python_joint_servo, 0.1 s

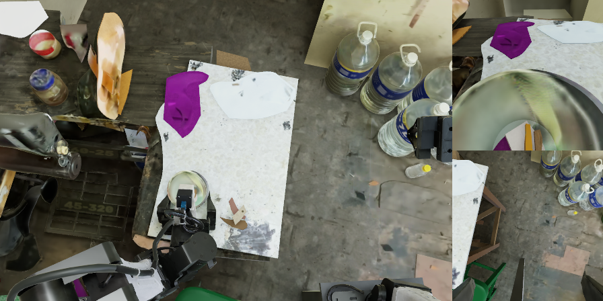R joints -13 77 99 -85 -5 -11, 273 -354 330, 48 -2 -88, -1 -100 1, 92. L joints -64 106 21 48 -52 -28, 261 86 50, 93 -9 -36, -10 -99 -3, 81. Camera 51 3 915, 34 -1 -94, -5 -100 -1
right.servo_j([-0.220, 1.340, 1.730, -1.477, -0.083, -0.187])
right.gripper.move(0.092)
left.servo_j([-1.112, 1.847, 0.364, 0.844, -0.913, -0.492])
left.gripper.move(0.081)

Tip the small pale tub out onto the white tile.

left.servo_j([-1.107, 1.754, 0.394, 0.755, -0.920, -0.212])
left.gripper.move(0.075)
